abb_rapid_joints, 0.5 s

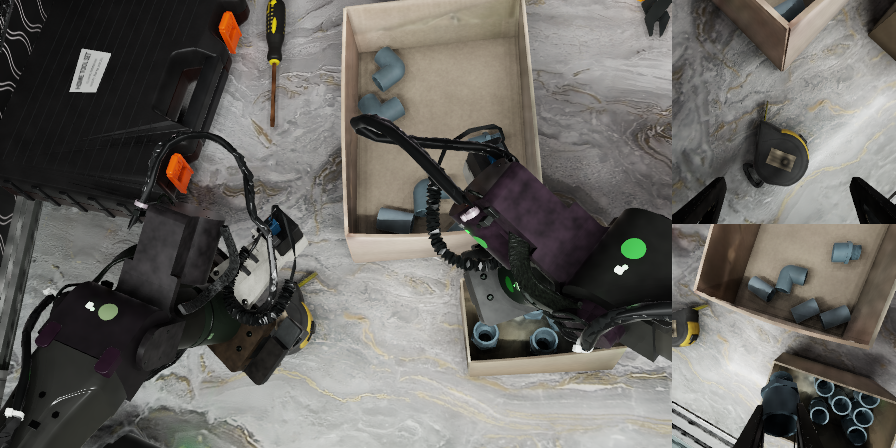R joints 53 83 68 -48 5 30, 225 -37 164, 33 29 -90, 39 -91 -15, 23. L joints -20 57 37 -47 12 19, 195 196 106, 29 -32 -90, -67 -74 5, 94. Camera -1 -5 868, 35 16 -92, 6 -99 -15
T_ROB_R: MoveAbsJ [52.7,83.5,67.8,-48.2,5.3,29.9], vmax, fine, tool0;
T_ROB_R: g_MoveTo 22.5;
T_ROB_L: MoveAbsJ [-20.0,56.9,37.1,-47.4,11.9,19.0], vmax, fine, tool0;
T_ROB_L: g_MoveTo 94.3;

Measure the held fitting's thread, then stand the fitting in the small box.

T_ROB_R: MoveAbsJ [40.1,104.6,88.3,-70.4,-38.5,22.1], vmax, fine, tool0;
T_ROB_R: g_MoveTo 11.8;
T_ROB_L: MoveAbsJ [-12.4,49.9,26.3,-39.9,17.0,33.9], vmax, fine, tool0;
T_ROB_L: g_MoveTo 95.1;
